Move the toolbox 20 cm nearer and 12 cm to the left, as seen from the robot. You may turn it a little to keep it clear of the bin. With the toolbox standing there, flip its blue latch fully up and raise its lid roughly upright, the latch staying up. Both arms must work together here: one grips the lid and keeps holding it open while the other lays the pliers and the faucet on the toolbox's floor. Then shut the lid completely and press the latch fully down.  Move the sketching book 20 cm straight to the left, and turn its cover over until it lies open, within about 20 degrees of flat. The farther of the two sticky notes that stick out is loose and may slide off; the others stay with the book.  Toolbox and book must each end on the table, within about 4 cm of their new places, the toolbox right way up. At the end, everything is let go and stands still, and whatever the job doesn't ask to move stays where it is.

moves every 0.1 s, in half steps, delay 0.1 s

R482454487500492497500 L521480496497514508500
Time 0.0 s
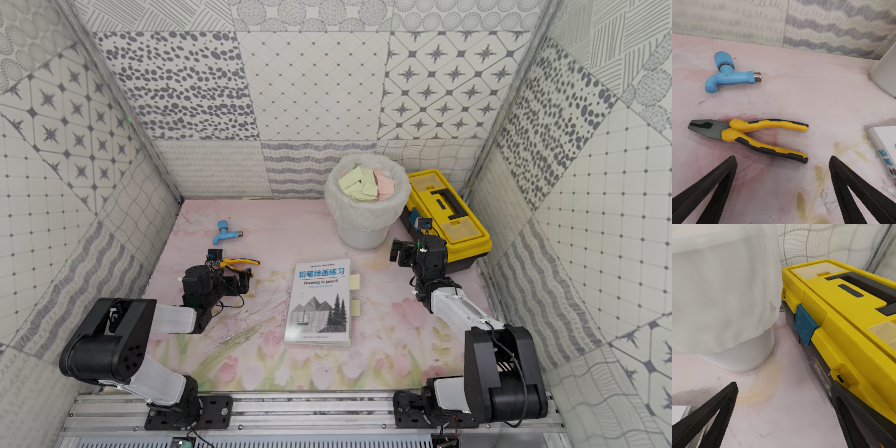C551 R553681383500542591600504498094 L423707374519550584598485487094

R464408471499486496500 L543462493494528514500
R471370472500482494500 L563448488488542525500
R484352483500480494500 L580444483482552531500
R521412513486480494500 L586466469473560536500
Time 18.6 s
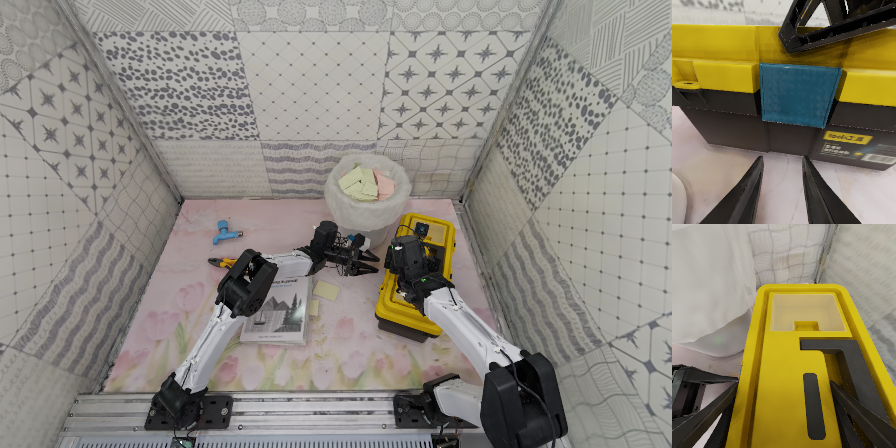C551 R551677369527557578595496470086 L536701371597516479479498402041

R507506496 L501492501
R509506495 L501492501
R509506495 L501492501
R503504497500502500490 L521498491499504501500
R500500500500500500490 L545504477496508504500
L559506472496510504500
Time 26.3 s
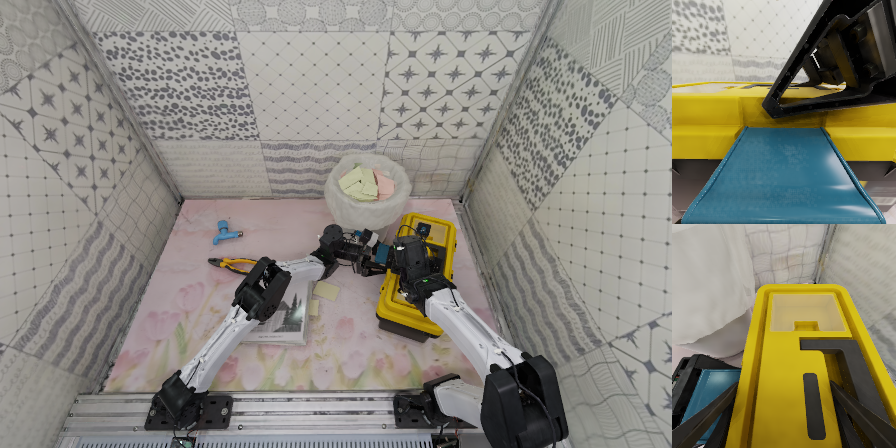C551 R553677369526557578595498470086 L545690367594494466466501406062

R501424504532500569490 L506540497496498504512
R496414507536502576490 L501546501494498505512
R498414504537502578490 L500548500493498507512
R500418503535502577490 L500550500493498507512
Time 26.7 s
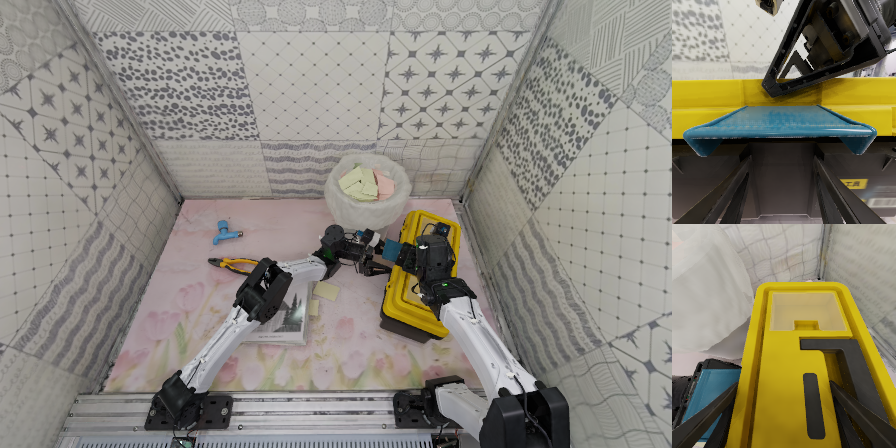C551 R557672367515557581594517471086 L546688366594492466466504406062

R503422500535502577490 L501550499493498510512
R506428497532504577490 L499552499493500510512
R507434496529504577490 L499552499493500510512
R510442493526504577490 L499550499493500510512
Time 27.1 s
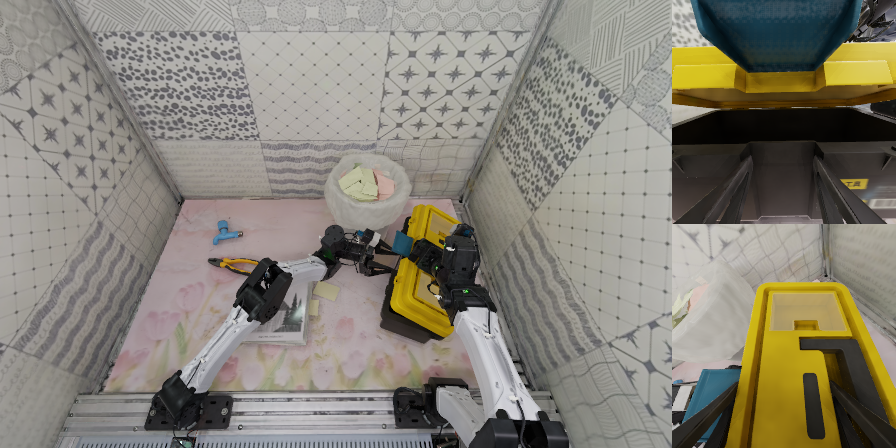C551 R562665366502553585587540473086 L547687366594492466466504406062

R513448490525504579490 L500550497493500510512
R514456489523504577490 L500548497493500510512
R516464488520504577490 L499548499493500510512
R517470486516502578490 L499546499493500510512
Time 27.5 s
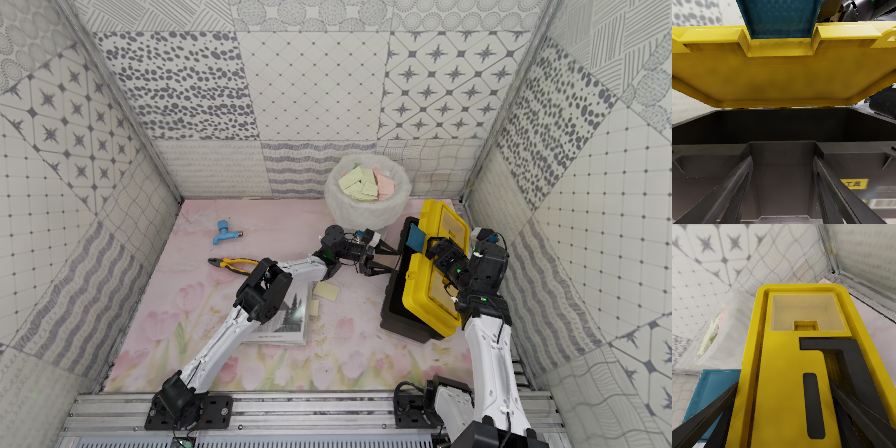C551 R568659364492544590575562477086 L547687366594492466466504406062

R503480494511502547490 L476536506493500510512
R490488504505502517490 L454526513493500510512
R484492507501502507490 L450496517493488513512
R491494505501504507490 L447466520492480515511
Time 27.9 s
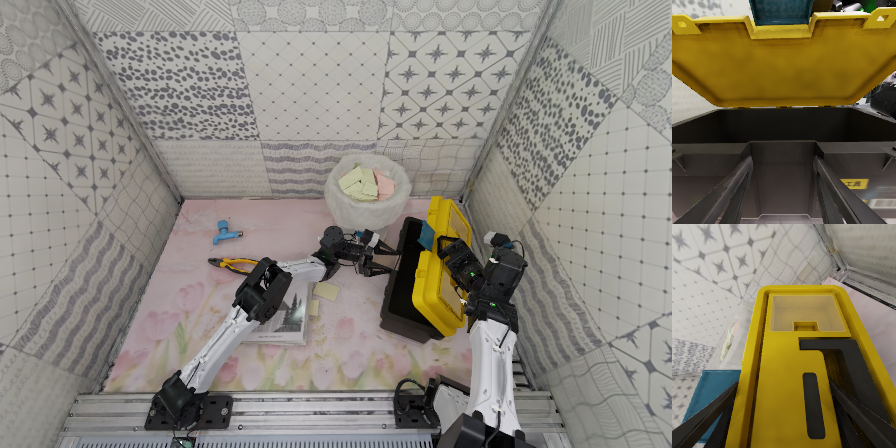C551 R570657363487538592567572480086 L545688366594492468468504405063

R500494503503506509490 L454448521492476515511
R503492503503506509490 L478422521495472513511
R510494505501508507490 L502400517497468511510
R508494503501508507490 L523390503504468507500
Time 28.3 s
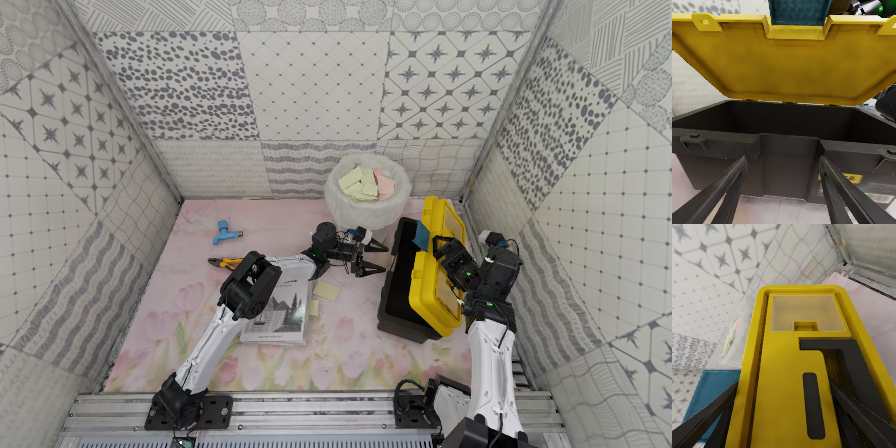C551 R568657363485538591567572482086 L540685369598499479479498402074

R508494503501508507490 L551426485504464510500
R508494503503508509490 L570472475502460511500
R508494503503508509490 L560504482498466513500
R508494503501508507490 L537540493498474510500
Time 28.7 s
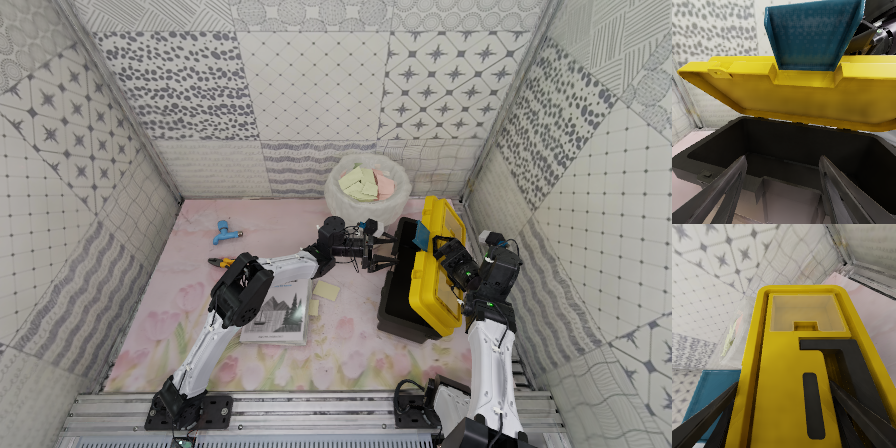C551 R568657363485538591567572482086 L548675366600502493493500400075

R508494503501508507490 L514556509500482506500
R508494503501508507490 L501568516501486504500
R508494503503508509490 L497574514501492501500
R508494503503508509490 L494592511500492506500
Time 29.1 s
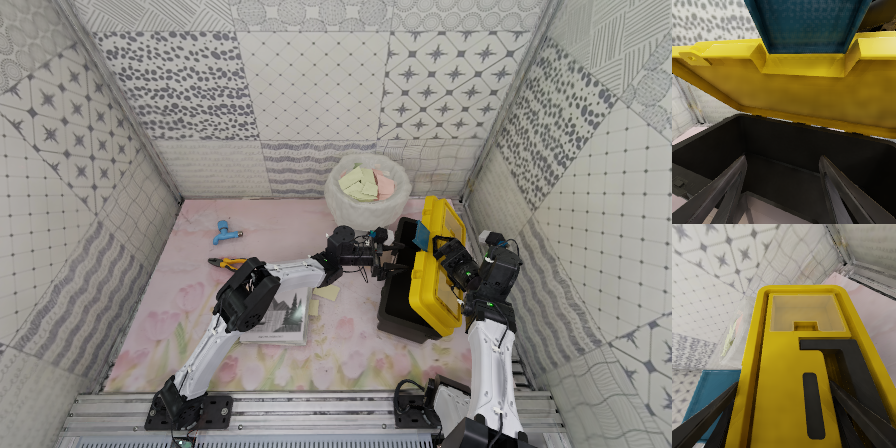C551 R568657363485538591567572482086 L553677365600502499499501400075

R520490498506508524490 L494594508495494510500
R530486494509508541490 L496596504492494515500
R539486488511506556490 L497598503488494519500
R537488487511504567490 L497600500487496521500
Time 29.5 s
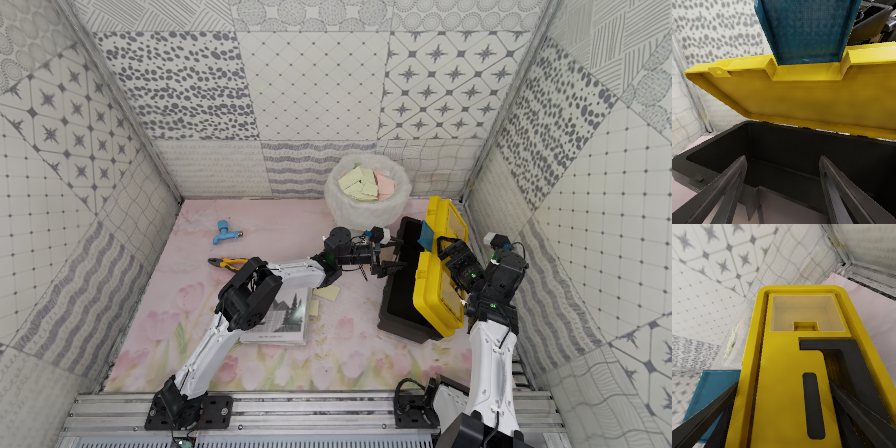C551 R572656362484535592563576482086 L552675367600496501501506400075

R529490487509502574490 L499604496487498524500
R522492488508500581490 L502608493484498526500
R519492488509498582490 L503610489482500528500
R516492488509496585490 L505612485479502528500
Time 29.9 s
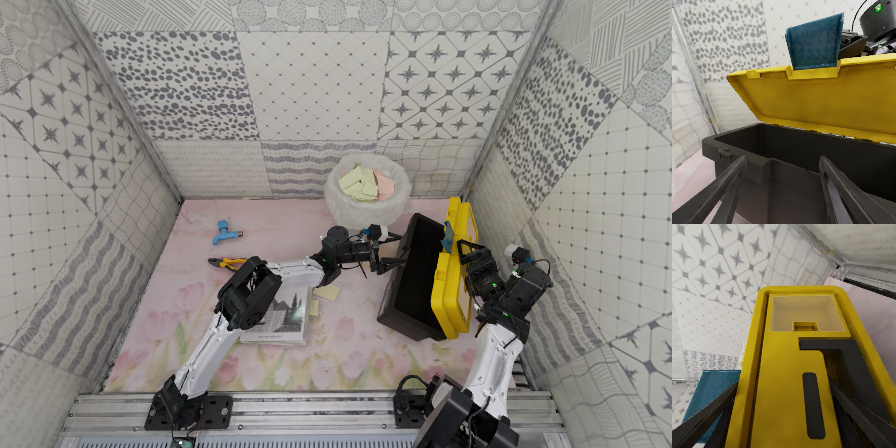C551 R582657359484526595546587484086 L551673369600492505505509401075

R510490488509492582490 L505614482478504529500
R502492490509488579490 L508596471482508525500
R489488491511484570490 L511564462488512517500
R485484492511482564490 L514544457493514513500
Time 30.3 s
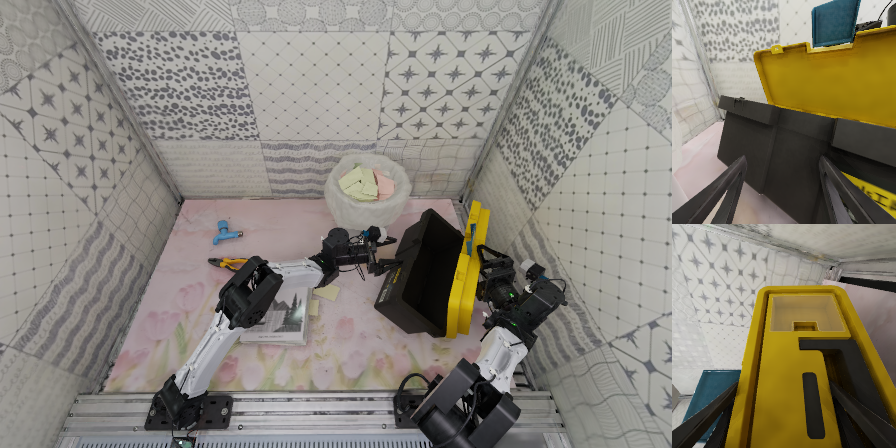C551 R592659357487516598522597487086 L550681373599500511511503401074

R482480492511480561490 L516542452491518511500
R483474494511480558490 L517542448490518512500
R475468496510478548490 L519542444490520512500
R466460499507478540490 L520542443490520512500
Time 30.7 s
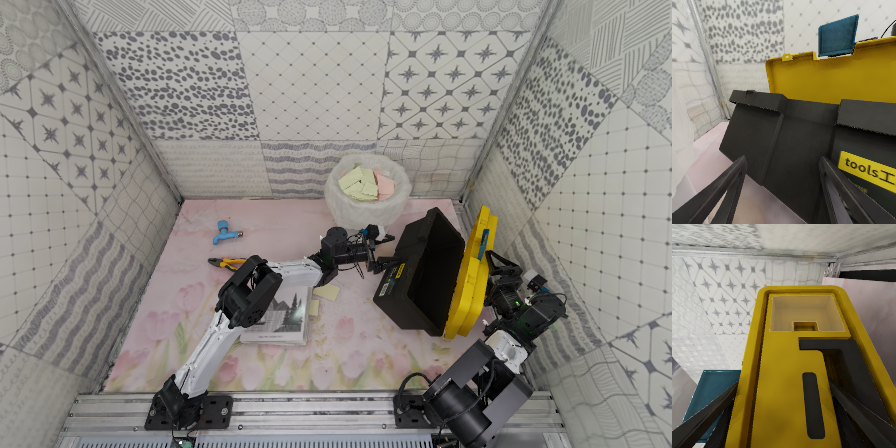C551 R597663356487509599507599491086 L549681375599499513513504401074

R455446501508476517490 L516514441488520514500
R449434504508476500490 L513488441490522515500
R446432504510474496490 L512478442490522515500
R449430504510474493490 L493460449491512514500
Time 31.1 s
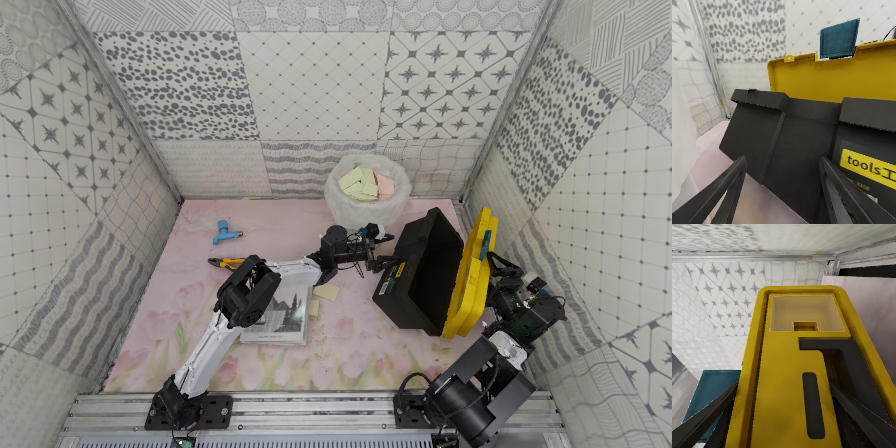C551 R596663356486509599504600491086 L548680375599502513513503401074

R456432506512476492490 L480444458494504511500
R462432506513478490490 L471436467497498508500
R465432503514480492490 L477436475500498506500
R467434503514480492490 L472452491503494503500
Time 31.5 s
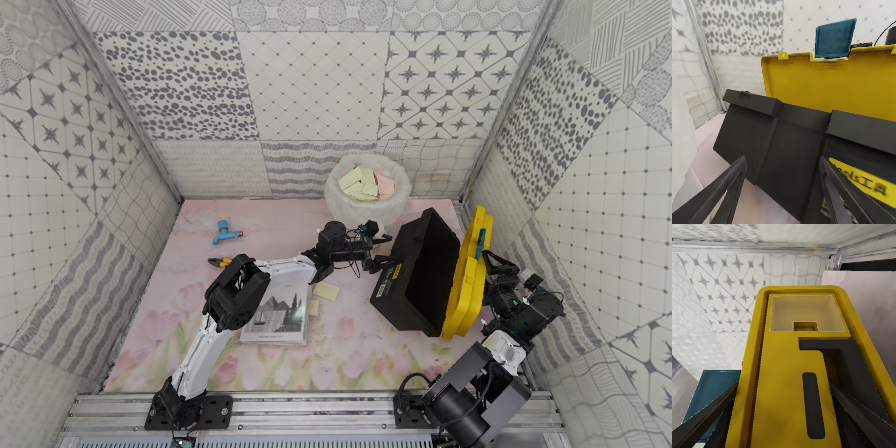C551 R594663356484511598506599490086 L545676371599508512512499401074

R469434502516480493490 L468470498503494503500
R469436502516480493490 L466480502503492503500
R469436502516480493490 L469478505501492501500
R469436502516480493490 L469466508504492499500
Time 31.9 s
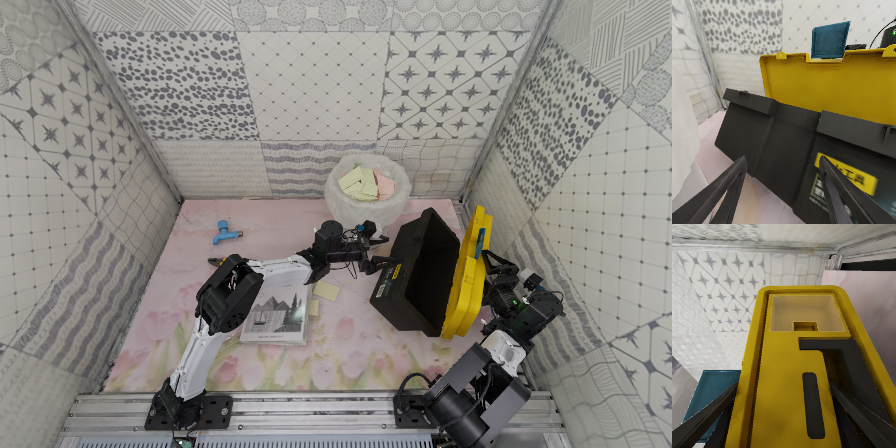C551 R594662356484511598507599490086 L543676370599511512513497401074

R469436502516480493490 L470458509506492497500
R469436502516480493490 L471456508506492497500
R469436502516480493490 L473458506507492496500
R472436502516482493490 L476462504507494496500
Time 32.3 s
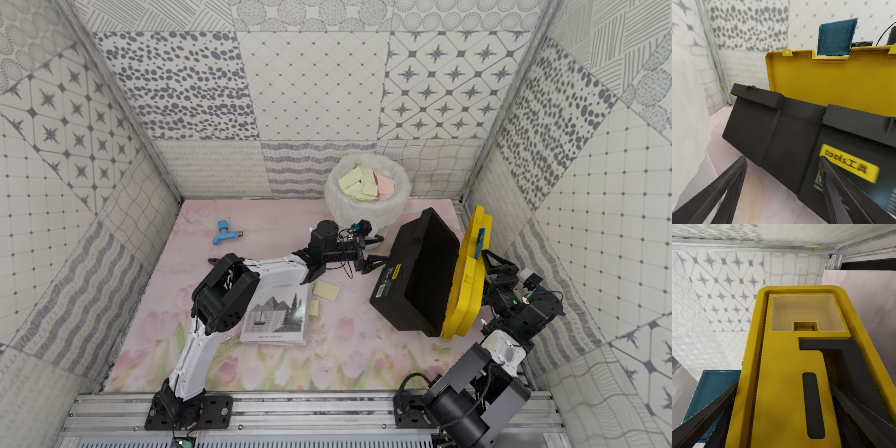C551 R593662357484511598506599490086 L540677371598513515516497401074

R475438499514482492490 L480462502507496496500
R482438498517486489490 L486458502507496496500
R490438498519490485490 L489454500509498495500
R494436500519492482490 L489454500509498495500
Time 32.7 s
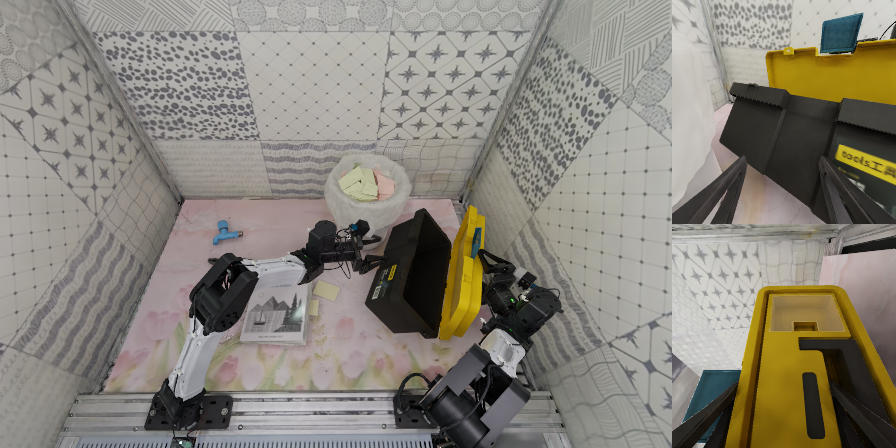C551 R591663357479512597501599488086 L538678372598514516517496402074

R494436500520492481490 L489454500509498495500
R494436500520492481490 L489454500509498495500
R494436500522492479490 L489454500509498495500
R494436500522492479490 L492458500509498495500
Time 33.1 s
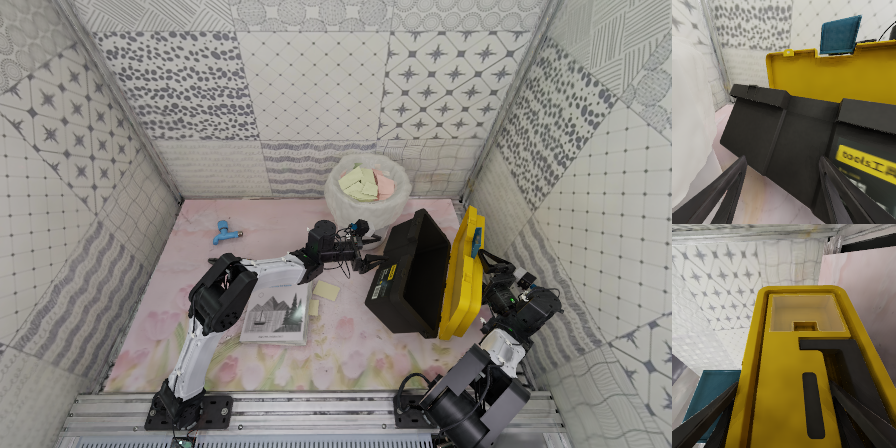C551 R591663357479512597500599488086 L538676372598513516517497402074

R494436500522492479490 L493470498506498497500
R494436500522492479490 L494478500506498497500
R494436500522492479490 L493478498
R496438501520492478490 L493478498
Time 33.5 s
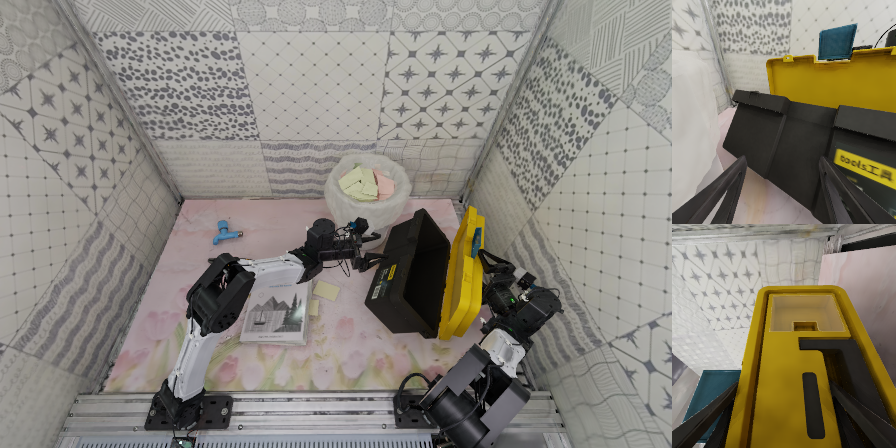C551 R591662357478512597500599488086 L538675372598512517517498401074

R499440501520494478490 L493478498
R501450501518498481490 L494476500
R504464502515500483490 L494476500
R507474502512502486490 L494476500
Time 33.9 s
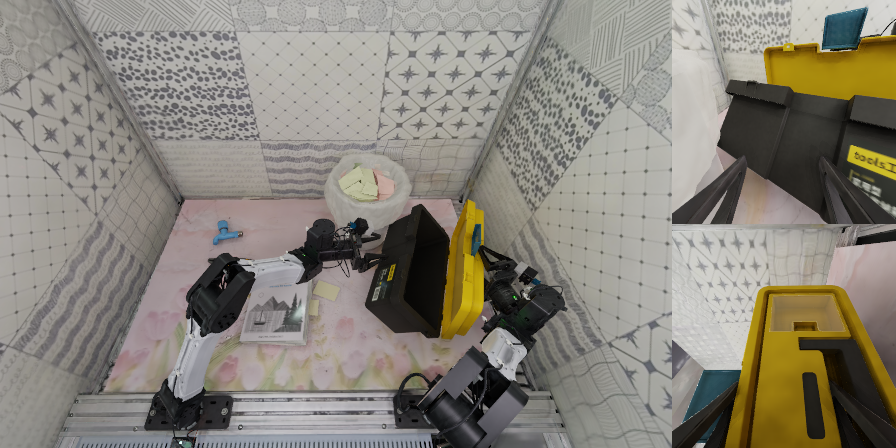C551 R589658356474508596503600492086 L538675372598512517517498401074

R510476502512504486490 L496480498
R511476503510504485490 L497480500
R511476503510506485490 L497482500
R511476503510506485490 L497480500
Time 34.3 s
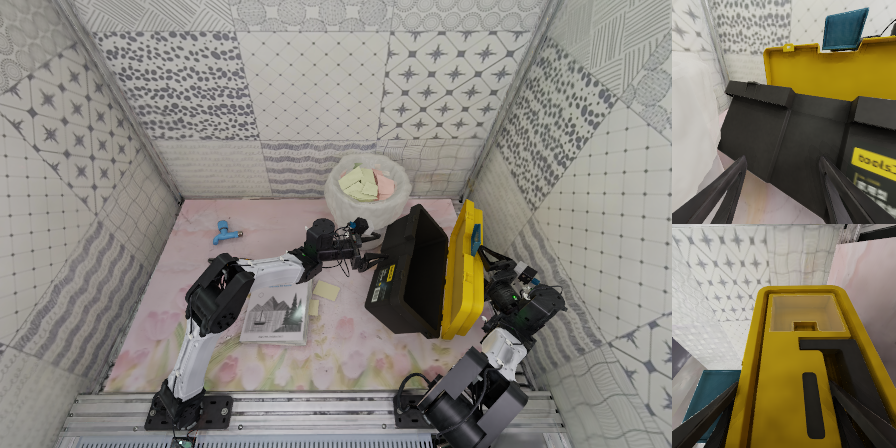C551 R589658356473508596503600492086 L537674372598512517517498402074

R511476503510506485490 L497482500
R513478502510506485490 L497480500
R514478503510506485490 L497480500
R513480505510506485490 L497482500
R513480505510506485490 L497480500
R511480503509506486490 L497482500
R511480503510506488490 L497480500
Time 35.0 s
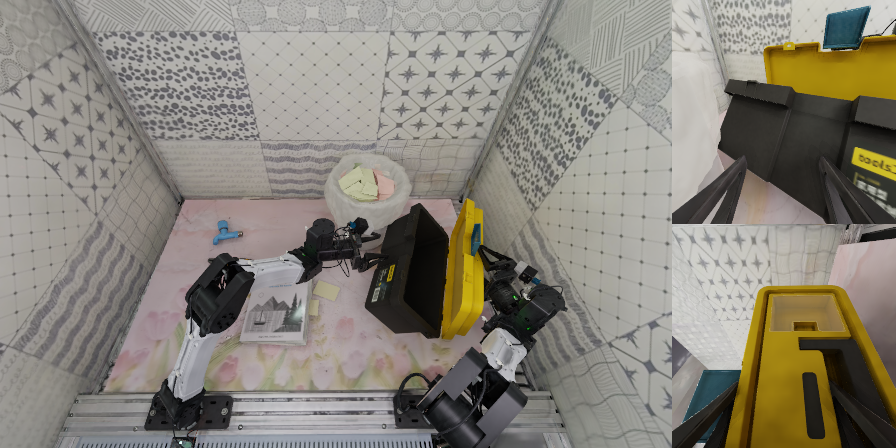C551 R589657356473508596504600493086 L537674372598512517517498402074

R511482503510506488490 L497480500
R513482505510506488490 L497482500
R511484503509506489490 L497480500
R511486503507506490490 L497480500
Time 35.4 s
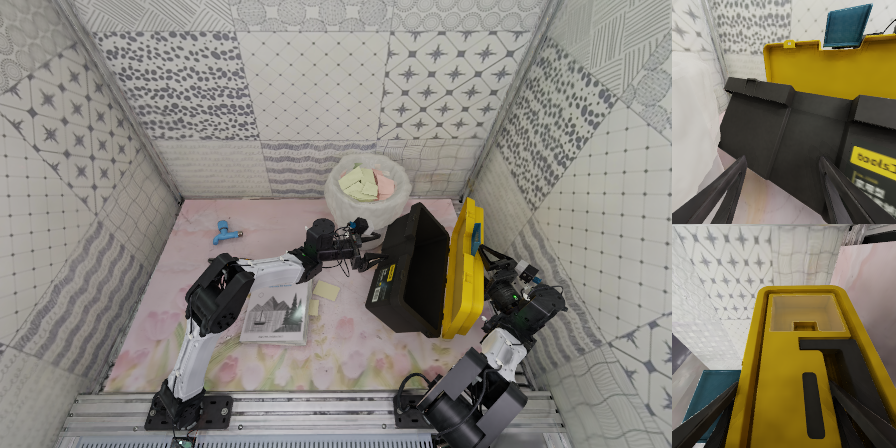C551 R589656356473507596505600494086 L537674372598512517517498402074

R511488503507506490490 L497482500
R511488503507506490490 L497482500
R511488503507506490490 L497480500
R511488503506506492490 L497482500
R511488503507506490490 L497480500
R511490503506506492490 L497480500
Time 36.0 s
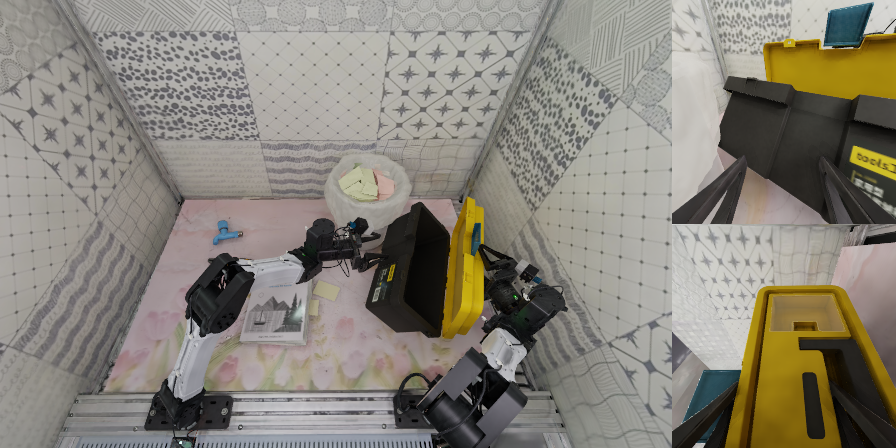C551 R589656356473506596506600495086 L537674372598512517517498402074

R511490503506506492490 L497480500
R511492503504506493490 L497482500
R511492503504506493490 L497482500
R511492503504506493490 L497482500
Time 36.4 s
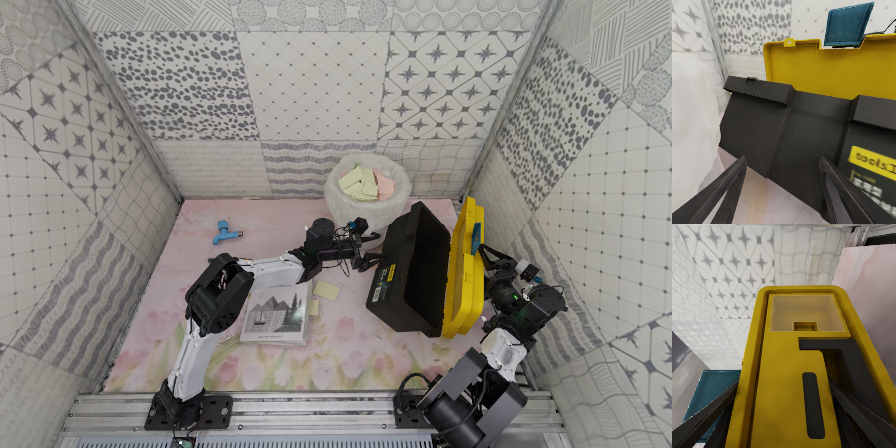C551 R589656356473506596506600495086 L537674372598512517517498402074

R511492503504506493490 L497486500
R511492503504506493490 L497486500
R511492503504506493490 L497486500
R511492503503506494490 L497486500
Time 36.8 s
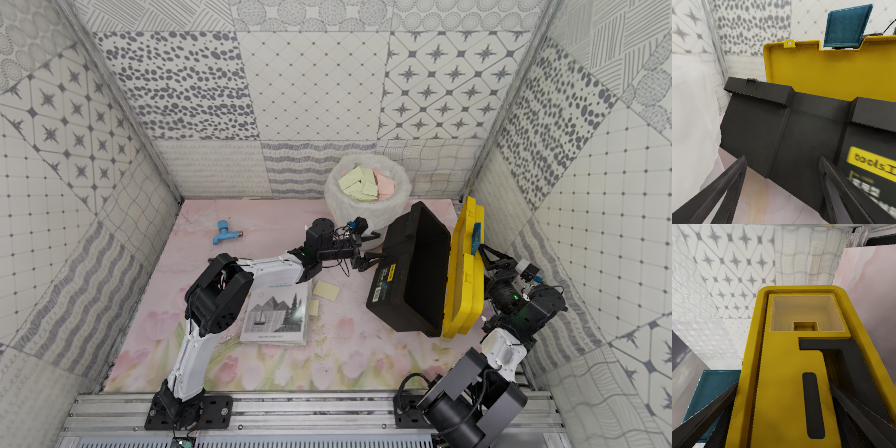C551 R589656356474506596507600496086 L537673372598512517517499402074

R510496502503506494490 L497486500
R510496502502504496490 L497488500
R510496502 L497490500
R510496502 L499494501
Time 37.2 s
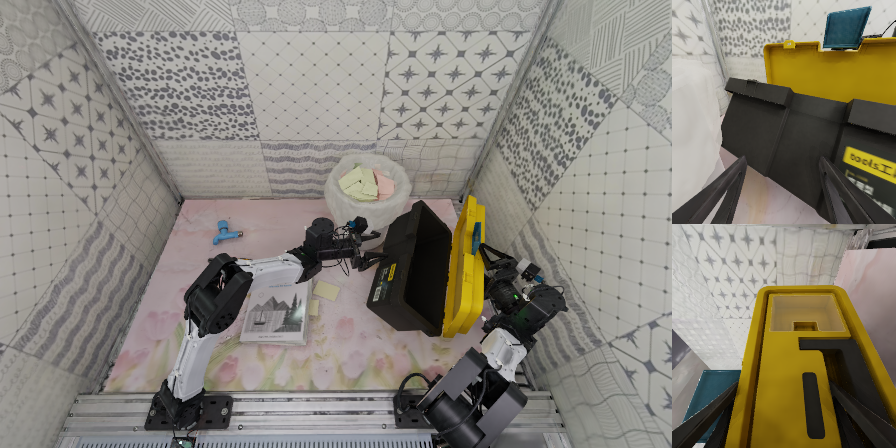C551 R589655356474505596508600496086 L537672372598511517517499402074

R507496502
R507498502
R507498502
R507498502
R507498502
R501494501500504492490 L494496500501500499485
R497490500499504487490 L489492500504498496485
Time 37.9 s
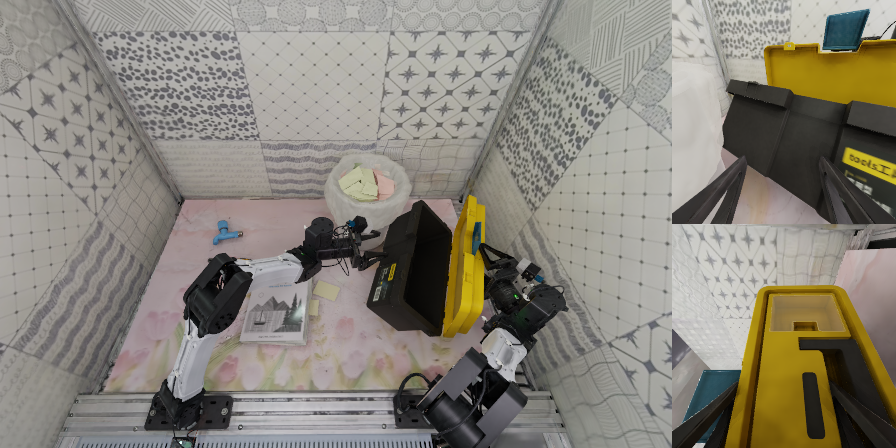C551 R589655356474505596508600497086 L537672372598511518518500402071

R490488501495504480490 L487496498503500497477
R483490505492504477490 L489498497503500497485
R473498509490502471490 L494498497503502497492
R470508509485502470490 L497498497
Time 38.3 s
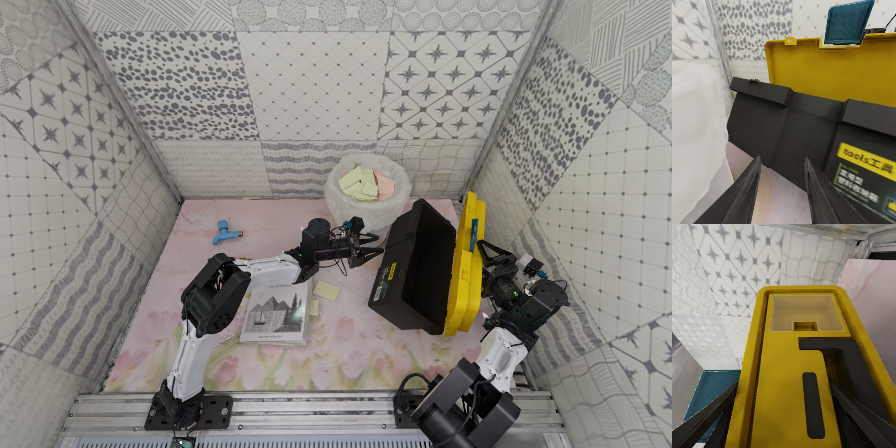C551 R587652357476508597517598496086 L535672372598510519519501402046

R469516510483502467490
R466516510483502461490
R466512510484500457490
R464506509489500453490
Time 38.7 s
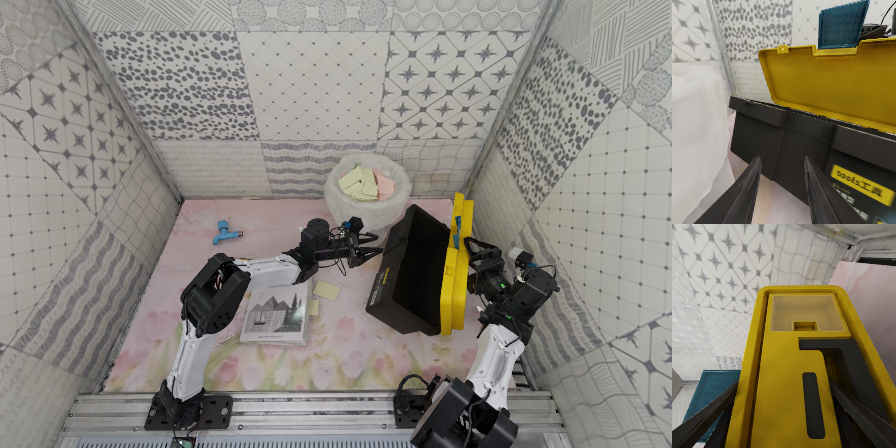C551 R581654359478520596530595487086 L535672372598509519519501402045

R463498510492498450490
R463492510494496447490
R469498510492498447490
R474506511490500449490
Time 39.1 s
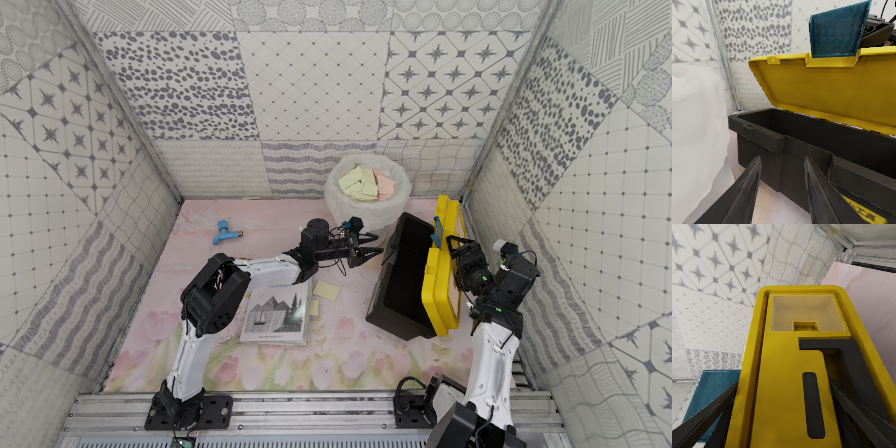C551 R573655361480531593547586481086 L535672372598509519519501402045

R481516509490502449490
R488524508489504450490
R501526504491506456490
R513524505493508463490
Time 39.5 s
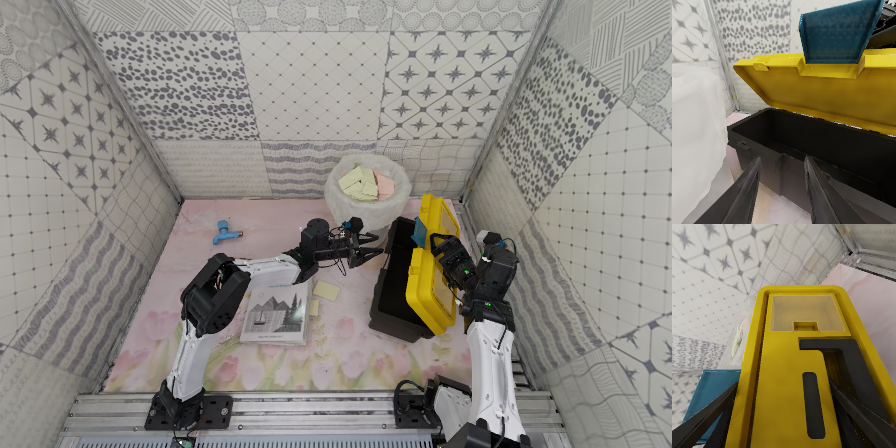C551 R565655363483537591562576481086 L535672372598509518518501402045

R521522502494510473490 L529508490499506499500
R524520499494510479490 L554516479497512497500
R524520499495508480490 L559516481497512497500
R521520499493506481490 L570530475496516498500
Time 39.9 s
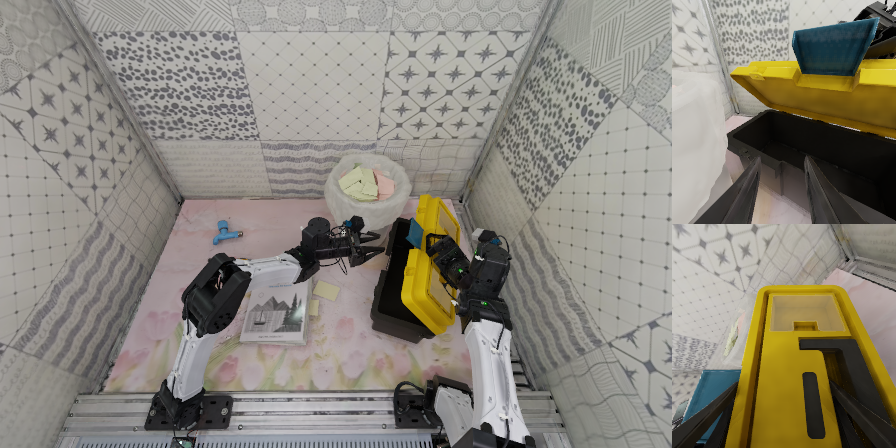C551 R564656363486539591566572479086 L537669372598506517516503401045

R518520499495504483490 L572546471492518500500
R518520499495504483490 L556544480491512503500
R517518498495504483490 L549550482491512503500
R516518499495504483490 L543550481493512501500
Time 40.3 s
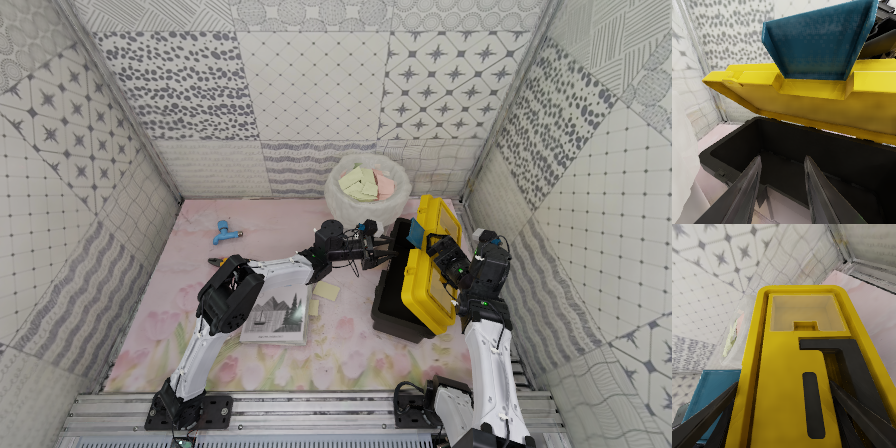C551 R564656364487539591567572479086 L545671368599504509509504400045

R516518499495504483490 L543550484493510501500
R518518499495504483490 L537556484491510503500
R517518498495504483490 L530554485491508503500
R517518498495504483490 L526548489493508501500
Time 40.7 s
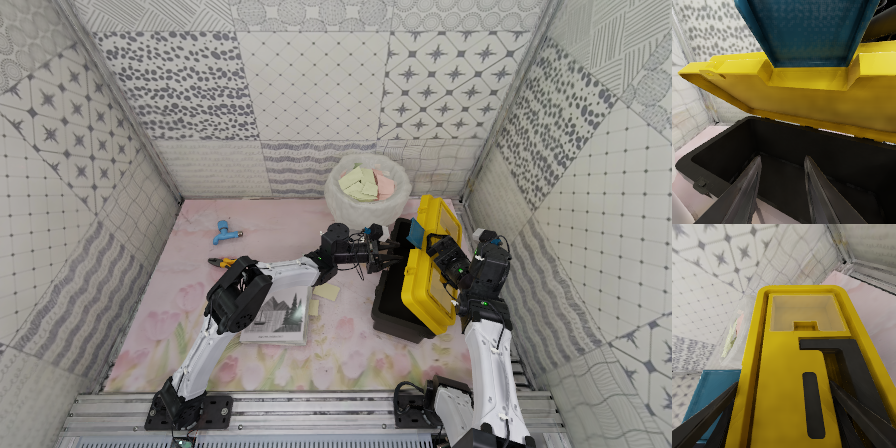C551 R564656364487539591567571479086 L549674366600504505505503400045

R516518499496504484490 L524546491494506500500
R517518498496504484490 L523544492494506500500
R517518498496504484490 L520540492494504503500
R516518499496504484490 L519534491494504503500
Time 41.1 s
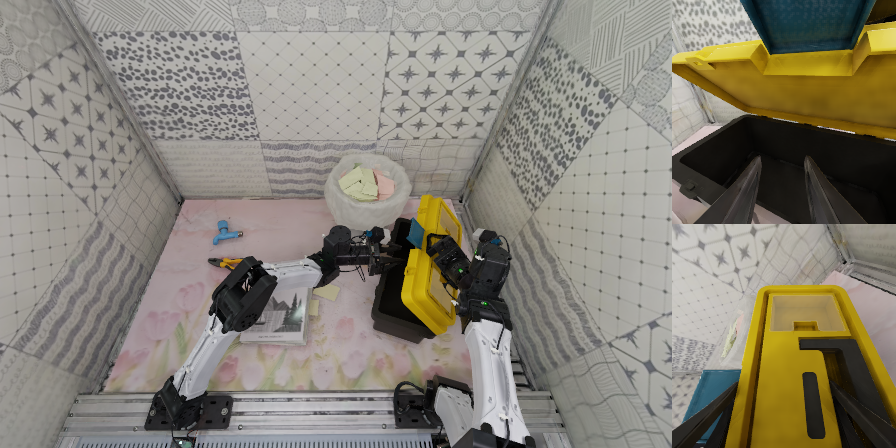C551 R564656364487539591567571479086 L550677366600503503503503400045

R516518499496504484490 L517530492494504503500
R516518499495504486490 L517530492494504503500
R516518499496504484490 L513534496493502504500
R516518499496504484490 L508540500493500507500
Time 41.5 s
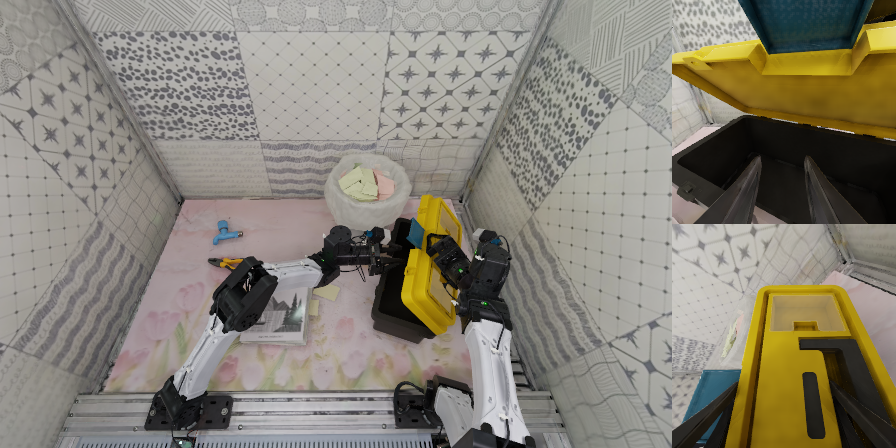C551 R564656364487539591567571479086 L551677366600503503503503400045

R516518499496504484490 L507542502493498507500
R517518498496504484490 L508544500491498508500
R517518498496504484490 L507544499491498508500
R516518499495504486490 L508544500491498508500
R513518499496502487490 L507544499491498508500
